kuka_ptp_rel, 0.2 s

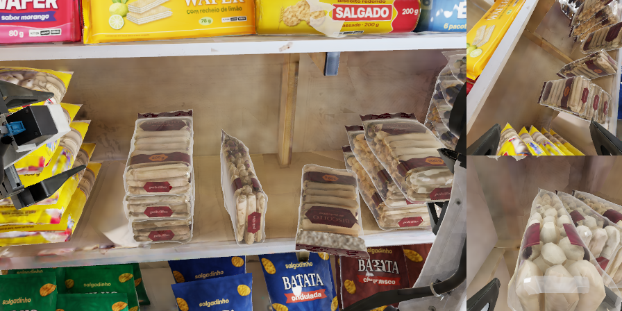R joints -58 99 18 75 -64 86, 291 -409 142, 99 12 -3, -3 0 -100, 89. L joints 20 30 36 -25 61 72, 217 153 290, 73 -66 -15, -47 -33 -82, 91. Camera -249 -23 534, 85 -7 -52, -8 -100 0

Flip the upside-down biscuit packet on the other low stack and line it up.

R: PTP_REL {A1 -0.14, A2 0.33, A3 0.30, A4 0.10, A5 -0.46, A6 -0.40}
R: GRIP(91.8)
L: GRIP(91.8)
